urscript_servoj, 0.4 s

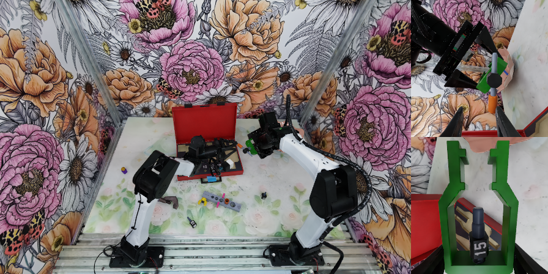R joints 15 100 83 -43 0 74, 423 -192 163, 49 13 -86, -74 -47 -48, 76. L joints -32 126 69 58 44 83, 406 -89 176, 24 -97 2, -9 -4 -99, 38. Camera -137 54 881, 65 -1 -76, -1 -100 1
servoj([0.2689, 1.7501, 1.4558, -0.7507, 0.0033, 1.2959]) # right
rq_move(44) # right
servoj([-0.5541, 2.1924, 1.2103, 1.0113, 0.7718, 1.4406]) # left
rq_move(151) # left

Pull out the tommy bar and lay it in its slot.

servoj([0.2700, 1.7505, 1.4775, -0.7826, 0.0465, 1.2895]) # right
rq_move(159) # right
servoj([-0.5476, 2.2309, 1.2070, 1.0070, 0.7647, 1.4416]) # left
rq_move(155) # left
